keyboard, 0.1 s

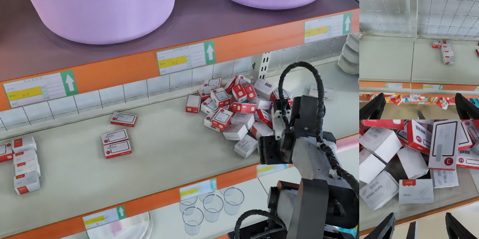R 238 693 540, -2 81 59, 100 -2 6, 68. L -447 498 218, -28 53 80, 94 -4 35, 93. Camera 737, 0 73 68, 100 0 0

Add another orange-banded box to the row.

-
